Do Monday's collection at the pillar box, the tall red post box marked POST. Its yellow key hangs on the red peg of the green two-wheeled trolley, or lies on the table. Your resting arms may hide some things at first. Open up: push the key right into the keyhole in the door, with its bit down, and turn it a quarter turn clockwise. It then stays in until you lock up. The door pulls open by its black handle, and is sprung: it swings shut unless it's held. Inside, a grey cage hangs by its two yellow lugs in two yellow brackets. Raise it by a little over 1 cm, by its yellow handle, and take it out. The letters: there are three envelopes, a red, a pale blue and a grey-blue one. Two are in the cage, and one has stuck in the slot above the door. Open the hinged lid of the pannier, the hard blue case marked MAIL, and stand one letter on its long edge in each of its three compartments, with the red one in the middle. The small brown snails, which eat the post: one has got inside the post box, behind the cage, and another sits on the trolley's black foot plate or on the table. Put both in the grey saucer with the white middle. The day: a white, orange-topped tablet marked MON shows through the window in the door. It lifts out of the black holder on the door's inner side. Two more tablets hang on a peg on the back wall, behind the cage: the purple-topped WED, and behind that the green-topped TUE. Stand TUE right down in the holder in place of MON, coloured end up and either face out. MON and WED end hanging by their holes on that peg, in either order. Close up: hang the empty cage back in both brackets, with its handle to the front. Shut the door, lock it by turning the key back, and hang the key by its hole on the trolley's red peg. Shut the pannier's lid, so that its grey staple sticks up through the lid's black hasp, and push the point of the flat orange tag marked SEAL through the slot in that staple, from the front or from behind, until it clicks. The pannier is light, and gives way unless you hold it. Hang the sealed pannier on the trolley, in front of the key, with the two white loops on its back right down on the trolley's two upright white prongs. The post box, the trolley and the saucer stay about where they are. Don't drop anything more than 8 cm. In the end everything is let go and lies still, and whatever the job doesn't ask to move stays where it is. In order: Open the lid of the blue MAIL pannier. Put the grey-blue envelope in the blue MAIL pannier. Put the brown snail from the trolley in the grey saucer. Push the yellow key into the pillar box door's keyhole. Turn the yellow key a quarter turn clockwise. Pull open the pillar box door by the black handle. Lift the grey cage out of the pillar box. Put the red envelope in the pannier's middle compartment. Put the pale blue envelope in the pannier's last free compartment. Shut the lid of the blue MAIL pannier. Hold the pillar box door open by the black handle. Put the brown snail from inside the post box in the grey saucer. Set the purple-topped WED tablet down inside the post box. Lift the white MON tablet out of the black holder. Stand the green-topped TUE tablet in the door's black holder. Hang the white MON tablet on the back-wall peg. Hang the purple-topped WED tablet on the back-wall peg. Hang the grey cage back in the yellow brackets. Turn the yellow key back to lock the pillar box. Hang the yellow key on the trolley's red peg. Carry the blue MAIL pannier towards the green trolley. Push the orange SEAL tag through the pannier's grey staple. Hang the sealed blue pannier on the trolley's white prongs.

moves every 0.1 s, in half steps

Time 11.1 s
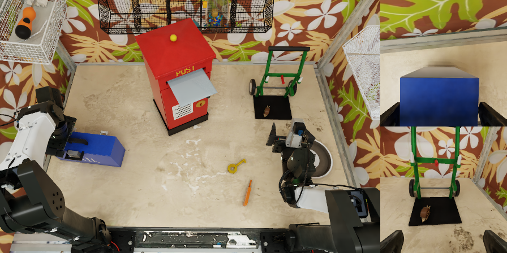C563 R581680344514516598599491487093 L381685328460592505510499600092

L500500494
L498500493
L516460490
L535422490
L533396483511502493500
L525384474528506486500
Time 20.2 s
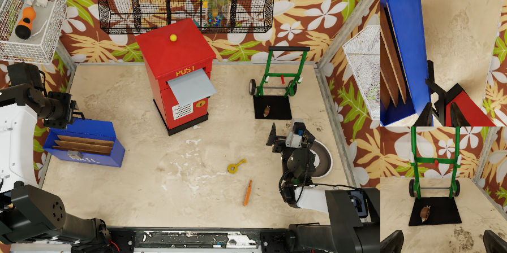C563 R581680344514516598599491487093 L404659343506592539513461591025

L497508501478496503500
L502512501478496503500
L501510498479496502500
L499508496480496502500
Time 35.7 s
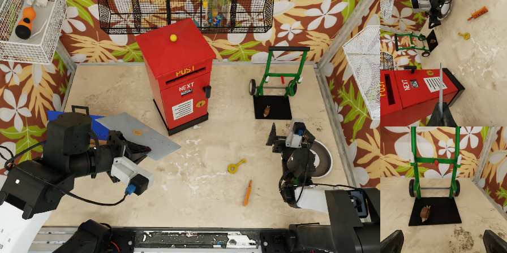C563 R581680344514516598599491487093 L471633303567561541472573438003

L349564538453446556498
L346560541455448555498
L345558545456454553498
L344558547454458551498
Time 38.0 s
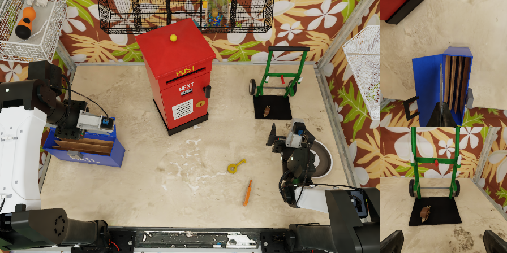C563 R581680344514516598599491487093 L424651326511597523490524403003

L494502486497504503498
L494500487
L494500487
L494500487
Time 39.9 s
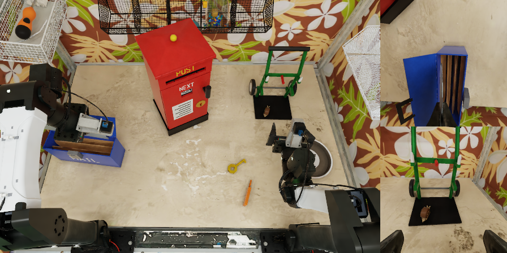C563 R581680344514516598599491487093 L423653324511598519488520403003

L502528507493500496498
L501530509493500496498
L503532509490500497498
L504528508493500496498
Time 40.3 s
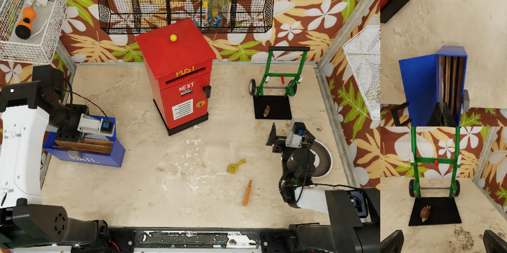C563 R581680344514516598599491487093 L423656325511598517488518402003

L508526507492500498498
L515524507492500498498
L517526507490500497498
L517526507490500497498
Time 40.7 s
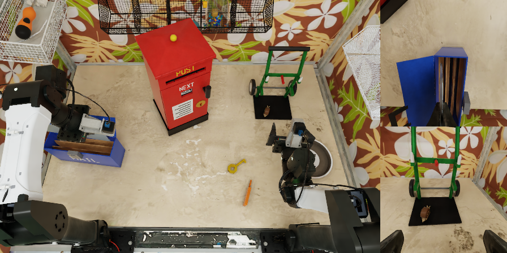C563 R581680344514516598599491487093 L423657325511598515488516402003

L517528507490500497498
L515528507490498497498
L515530507490498499498
L510532507489498496498
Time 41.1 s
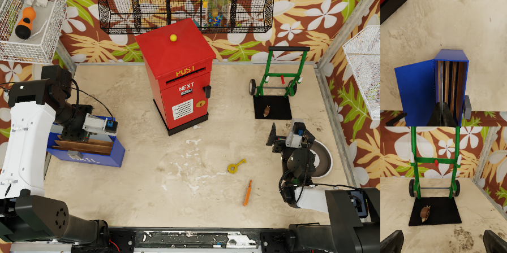C563 R581680344514516598599491487093 L425659326512599512488514402003

L508534509489500496498
L504534508489500496498
L505530506490500497498
L505528504491500495498
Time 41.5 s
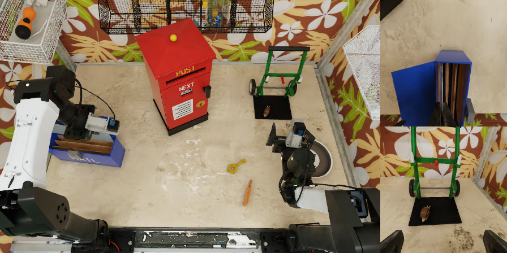C563 R581680344514516598599491487093 L425662327512599510488511401003

L503528503491500495498
L503532505491500495498
L505530506491500495498
L503530505492500493498
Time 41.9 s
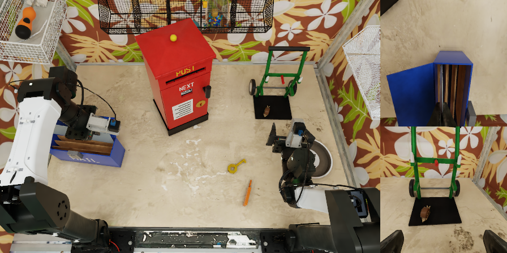C563 R581680344514516598599491487093 L424665328512599508488509401003

L501528504492500493498
L499530504492500493498
L503528503492502491498
L503530503493502489498
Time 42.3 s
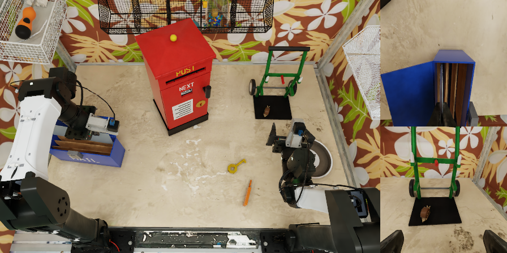C563 R581680344514516598599491487093 L423667328513599506489508401003

L506530502494502487498
L506532502494502487498
L508528502495502488498
L508528502495502488498
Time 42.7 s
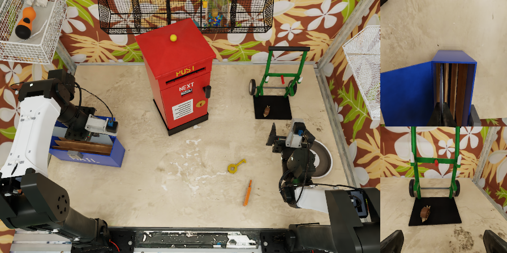C563 R581680344514516598599491487093 L422669328515599505488507401003

L506528502496502486498
L504530501494502486498
L506528502495500488498
L505528504495502488498
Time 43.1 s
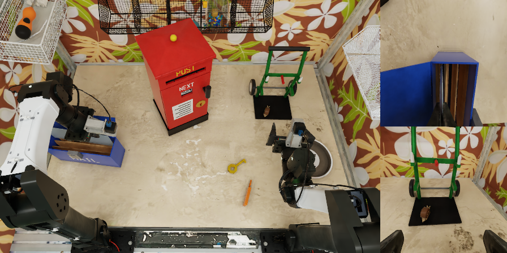C563 R581680344514516598599491487093 L421671328519598505489507401003

L503530503495502488498
L503530503495502488498
L504528501495500488498
L504528501495500490498
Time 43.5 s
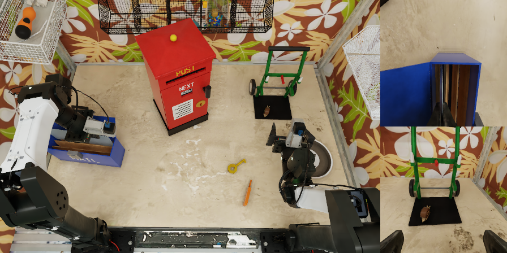C563 R581680344514516598599491487093 L421673328522598504489507401003

L504530501495500490498
L504534501495502490498
L504530501496502492498
L506530502496500492498
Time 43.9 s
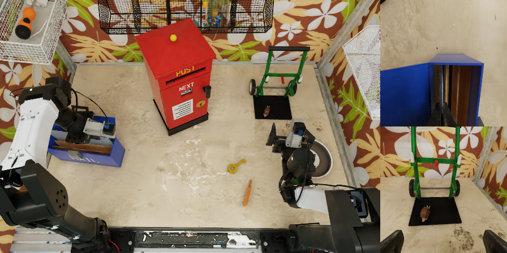C563 R581680344514516598599491487093 L420676328523597504488507401003

L506530502496500492498
L506532502496500492498
L506528502496500492498
L506530502496500492498
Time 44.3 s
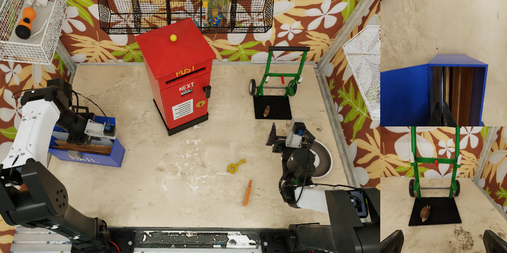C563 R581680344514516598599491487093 L420678329524597504488507401003

L506530502496500492498
L504534499496500492498
L506530500496500492498
L506530500496500492498
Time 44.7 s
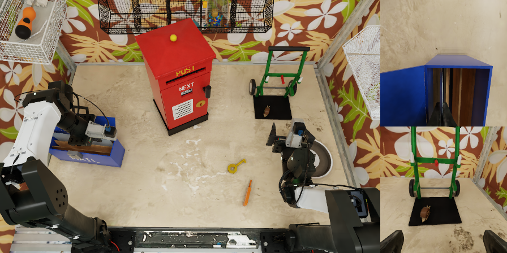C563 R581680344514516598599491487093 L420681329525597504488507401003

L506530502496500492498
L504532499496500492498
L504530499496500492498
L506524500495500494498
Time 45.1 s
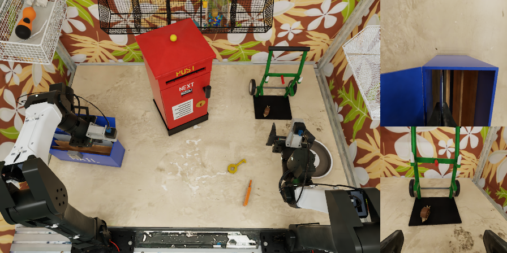C563 R581680344514516598599491487093 L420683329526597504488507401003

L506518500495500494498
L506516500495500494498
L506516500495500494498
L506516500495500494498
L506514500495500494498
L506514500495500494498
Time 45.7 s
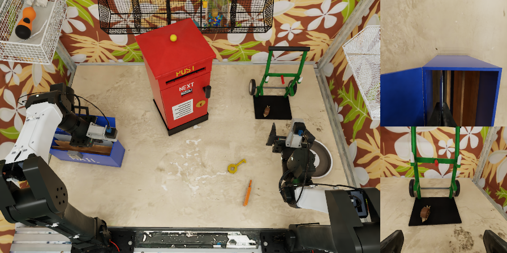C563 R581680344514516598599491487093 L420684329526597503488506401003

L507512498497500495498
L507508498
L508508496
L508506496
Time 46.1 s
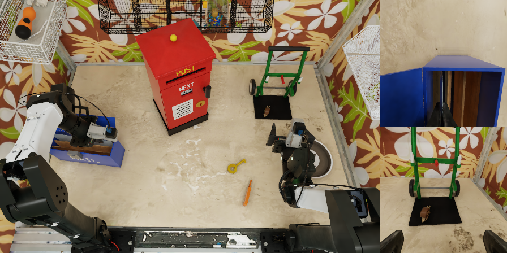C563 R581680344514516598599491487093 L420684329526597503488506401003

L508506496
L508504496
L508504496
L508504496
L508504496
L508504496
L508504496
L505504497
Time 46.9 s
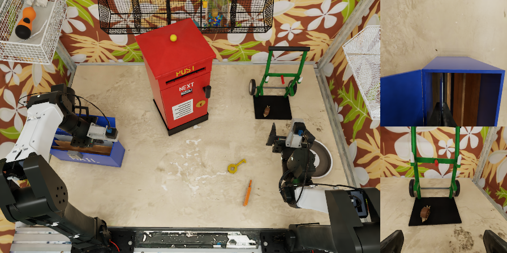C563 R581680344514516598599491487093 L420685329527596503488506401003

L503504497
hold
hold
hold
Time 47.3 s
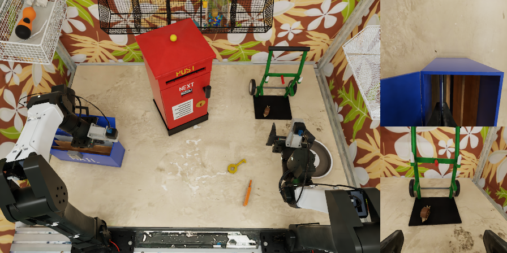C563 R581680344514516598599491487093 L421685329528596503488506401003

hold
L500502500498500499514
L500502500498500499509
L500500500498500499506
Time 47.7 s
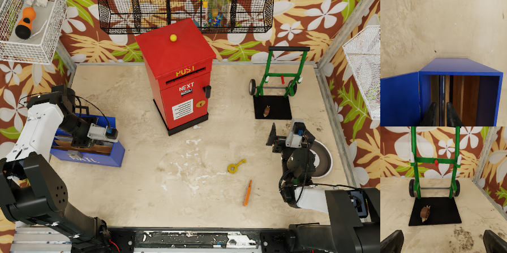C563 R581680344514516598599491487093 L421685328528596502489506401012

hold
hold
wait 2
R483526526484510510500
R467550552467520517500
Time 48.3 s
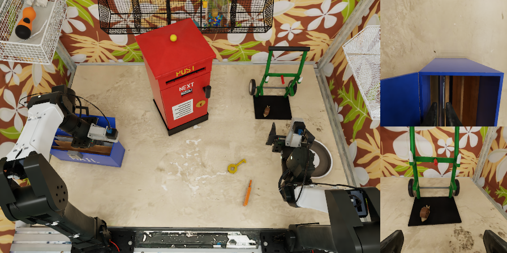C563 R580681346515518597599492486093 L421685328528596502489505401012

R455568570457530524500 L499470502
R461586563448538523500 L499444502
R478594537448540519500 L502426501
R487594521451538516500 L502426492
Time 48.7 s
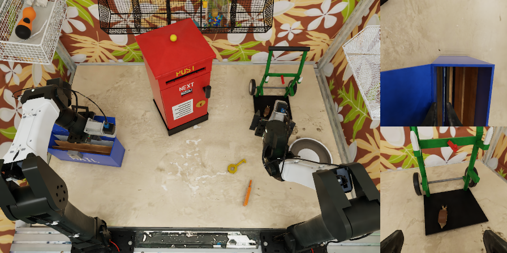C563 R570688359522537590597500476093 L420678330528596504488507401011

R494578506458534512468 L548426475507482492500
R493566502465530510468 L592422462516464484500
R500546494475522505482 L632436469524448476500
R506532489485516501500 L651448494534438471500
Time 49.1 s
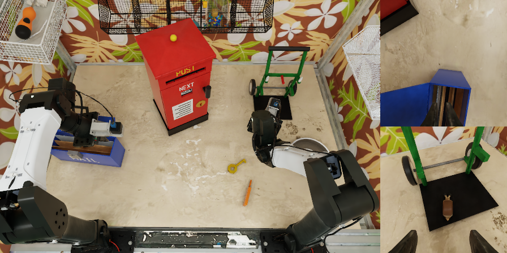C563 R568695361529551581594501466061 L434668324532594514502514401012

R509522486490510499500 L648478528538430466500
R507514492494508498500 L642496556538424460500
R504512495494506498500 L632494574542424455534
R504510495496506499500 L625480582547422450534
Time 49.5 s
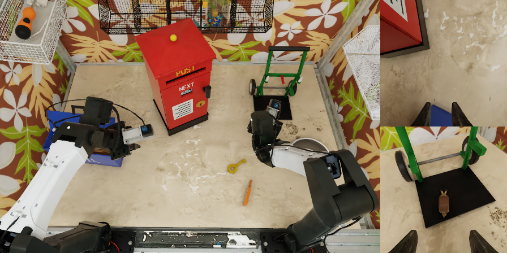C563 R569696360531553579593501464061 L457672324539586532530521407035

R503508497496504499500 L610464581551422447519
R503508497 L602448576552424441500
R503508497 L583438568550430442500
R503508499 L567432561547438444500
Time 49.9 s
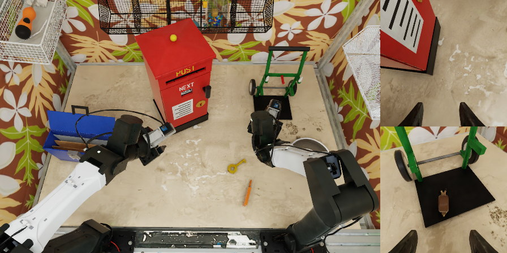C563 R569696360531553579593501463061 L474675327543572554558524422045

R501508496 L548430555544446449500
R501508496 L537432549540454454500
R503508499 L520434542534464465500
R503508497 L507438536529474476500
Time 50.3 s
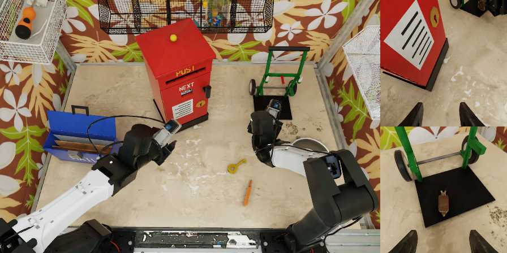C563 R569696360531553579593501463061 L480672330543560567572521434045

R503508497 L499446529524480483500
R501508496 L497456522521486488500
R503508497 L498460518518488489500
R503506499 L499464516518490491500
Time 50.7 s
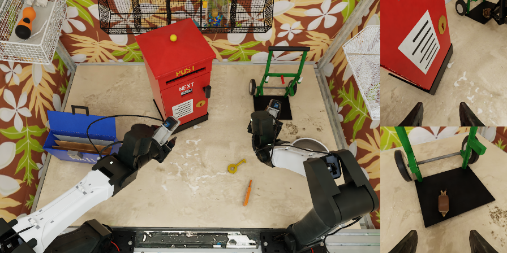C563 R569696360531553579593501463061 L480671332542557570575521438045

R501508496 L500464515516490490500
R501508496 L500464515516492490500
R503508497 L500466513516492490500
R503508497 L500466513516492490500
R501508498 L500466513516492490500
R501508496 L500466513518492491500
R503508499 L500464513518492491500
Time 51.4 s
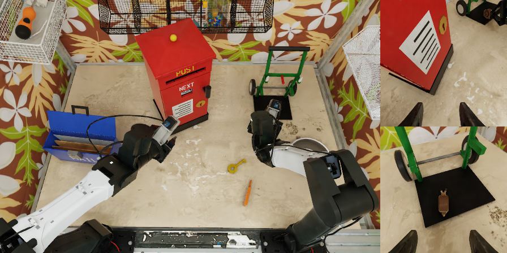C563 R569696360531553579593501463061 L480671332542557571576521438045

R503508497 L500466513517492493500
R503508499 L500464513515492492500
R501508498 L500464513515492492500
R501508496 L500464513516492490500
R503508497 L500464515516492490500
R503508499 L500464513515492492500
R503508499 L500464513517492493500
R503508497 L500464513517492493500
R501508496 L500464513517492493500
R501508496 L500464515516492490500
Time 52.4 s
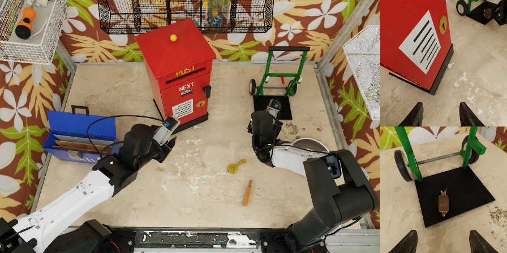C563 R569696360531553579593501463061 L480671332542557571576521439045

R503508497 L500464515516492490500
R503508497 L500466513515494492500
R501508496 L499470510513494492500
R501508496 L499470510513494494500
R503508497 L499470508513494494500
R512522521497502497500 L499472508513494494500
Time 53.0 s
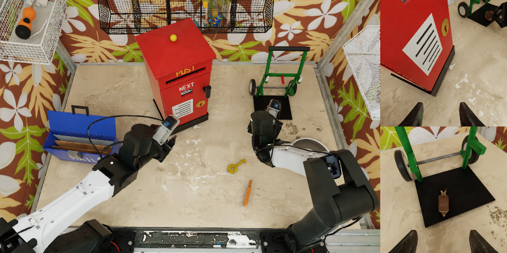C563 R569697360531553579593501463061 L480670333541556572577522439045

R521532538497500497500 L499470508513496494500
R520532544 L499470508513496492500
R519524546 L499470508513496492500
R511512545504494499500 L499470508513496492500
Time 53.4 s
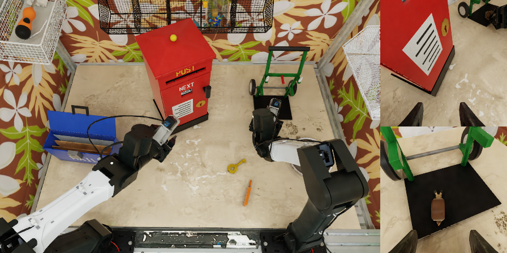C563 R572703365532555577593498463061 L480670333541556572577522440045

R506510546504494499500 L499470508513496494500
R504510533 L501470509513496494500
R504508528 L499474508511496493500
R502506526 L499478508510496495500
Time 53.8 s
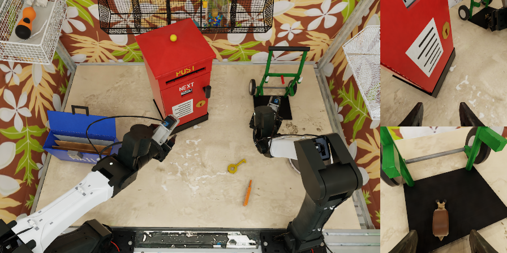C563 R573704369531554578593498464061 L480669333541554573577522440045

R504508527 L500480506508496494500
R507510525 L500480506508496494500
R505512523 L500482506508496494500
R505510523 L500482506508496496500
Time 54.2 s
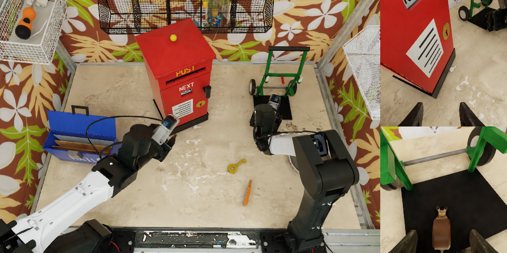C563 R574706372531554579593499464061 L480669333542554573577522440045

R504508520 L500482506508496496500
R504504514 L500482506508496496500
R503502511 L500482506508496496500
R501502509 L500482506508496496500
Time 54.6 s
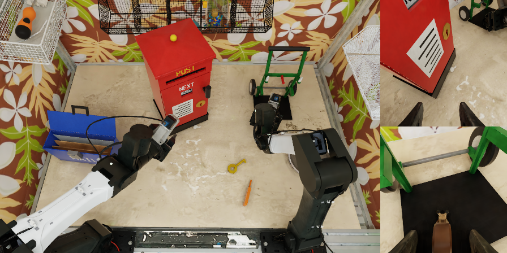C563 R574706373531554579593499465061 L480669333541554573577522440045

R501502509 L500482506508496496500
R501502509 L500482506508496496500
R501502509 L501482504508498496500
R501502509 L501486504506498495500
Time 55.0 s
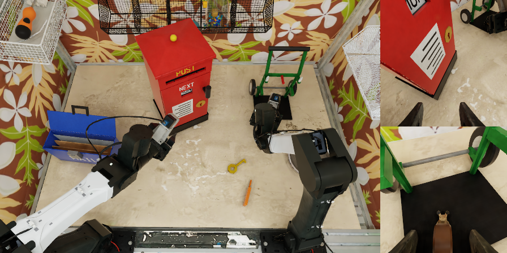C563 R574706373531553579594499465061 L480667334541552575578523442045

R502502507 L499492502
R501502503
hold
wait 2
R500500500500500500495
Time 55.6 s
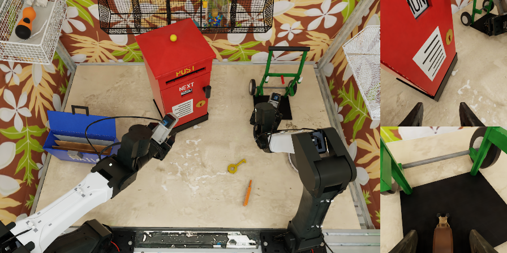C563 R574707374530553579594499465060 L480666334541551576579522442045

R500502500500500500495
R500502500500500500494
R500502500500500500494
R500500500500500500494
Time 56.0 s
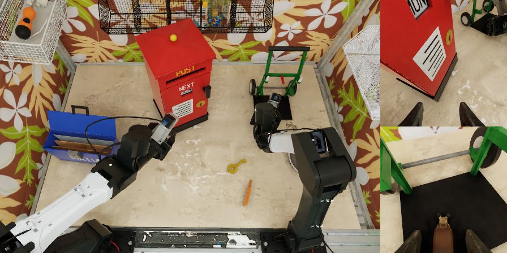C563 R574707374530553579594499465051 L480666334541550576579522442045

R500500500500500500494
R500500500500500500494
R500500500500500500494
R500500500500500500494
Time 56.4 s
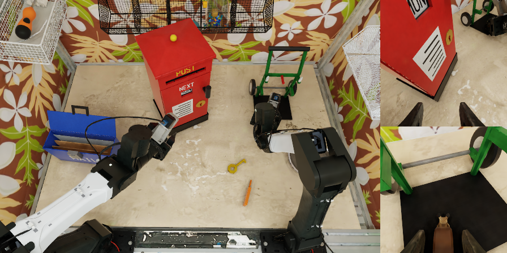C563 R574707374530553579594499465043 L480666334541550576579522442045

R500500500500500500494
R500500500500500500494
R500500500500500500494
R500500500500500500494
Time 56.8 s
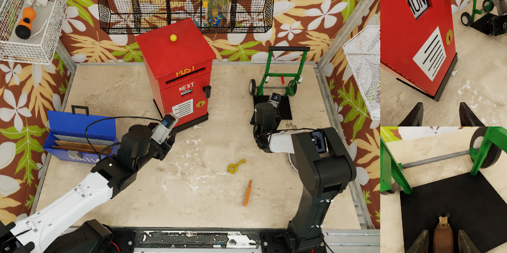C563 R574707374530553579594499465034 L480666334541550576579522442045

R500500500500500500494
R500500500500500500494
R500500500500500500494
R500500500500500500494
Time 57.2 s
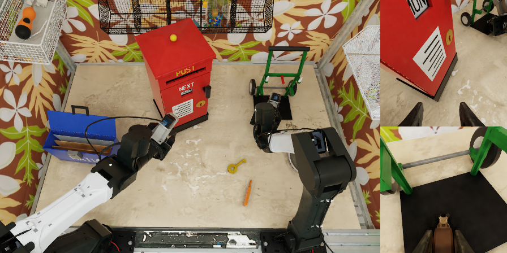C563 R574707374530553579594499465025 L480666334541550576579522442045

R500500500500500500494
R500500500500500500494
R500500500500500500494
R500500500500500500494
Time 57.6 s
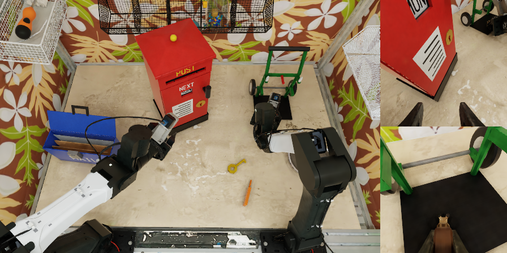C563 R574707374530553579594499465017 L480666334541550576579522442045

R500500500500500500494
R500500500500500500494
R500500500500500500495
R500500500500500500495
R500500500500500500507
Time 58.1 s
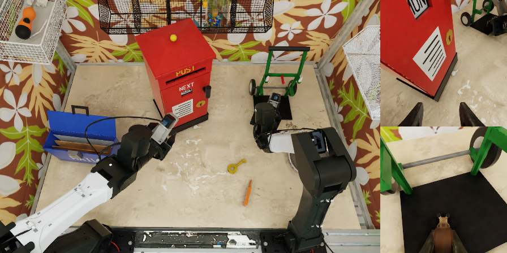C563 R574707374530553579594499465016 L480666334541550576579522442045

hold
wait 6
R495474490
R489450482
R494430467499498502500
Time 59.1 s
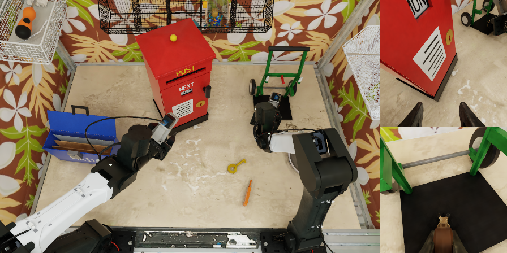C563 R574705373530554579594498465016 L480666334541550576579522442045

R502412454501496503500
R537436424496488501500
R571472397488480498500
R600502379483474495500
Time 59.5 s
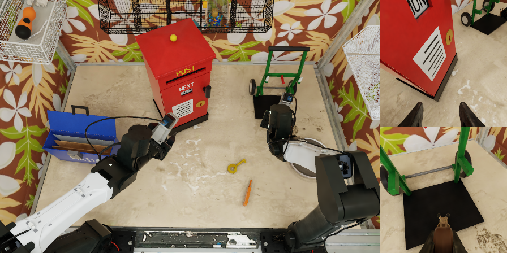C563 R582694363527553580595500468016 L480666334541550576579522442045

R601506381485470495500
R580500387492462498500
R569496390500458500500
R560502385504456499500
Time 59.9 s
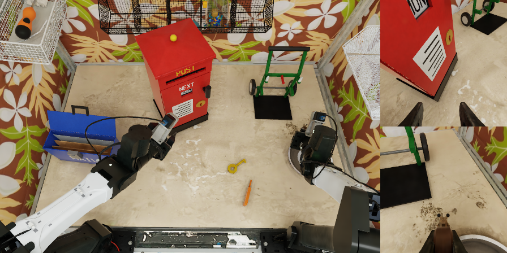C563 R604694343522556580597498475017 L480666334541550576579522442045

R554504385508454501500
R535524389506454500500
R523540396504452499500
R487548435502456501500
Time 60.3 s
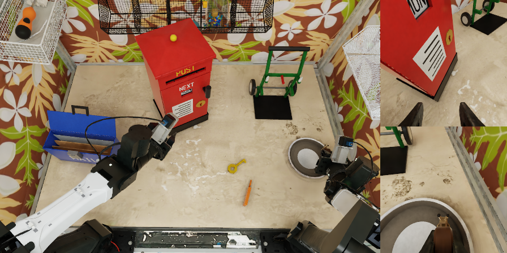C563 R619698324515555582599498483017 L480666334541550576579522442045

R465544470504464501500
R451540497506470502500
R464536501506480500500
R475520505507486498500
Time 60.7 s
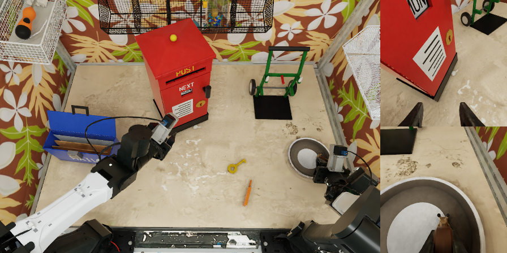C563 R616706322505556583600499494017 L480666334541550576579522442045

R482504505507490498500
R481496500506492500500
R478500497504494501500
R477502495501494503500
